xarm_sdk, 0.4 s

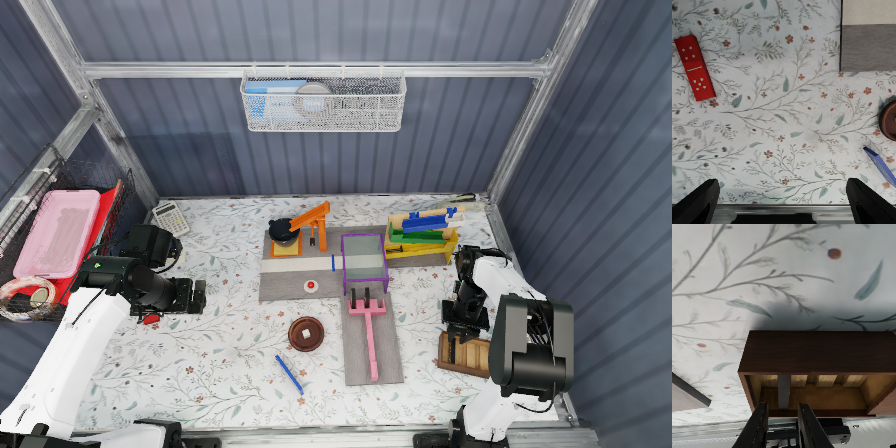R 226 -332 66, -26 5 -97, -23 -97 1, 20. L 253 284 218, 29 1 -96, 0 -100 -1, 88. Camera -113 -45 925, 63 0 -78, -2 -100 -1
right.set_servo_cartesian([226.2, -332.1, 66.1, 179.3, 15.0, -13.3])
right.set_gripper_position(192)
left.set_servo_cartesian([253.5, 284.4, 218.0, -179.5, -17.1, -0.1])
left.set_gripper_position(848)

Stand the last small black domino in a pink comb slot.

right.set_servo_cartesian([227.7, -333.5, 55.5, 179.8, 15.2, -14.2])
right.set_gripper_position(191)
left.set_servo_cartesian([253.7, 284.3, 218.2, -179.5, -17.2, -0.1])
left.set_gripper_position(850)
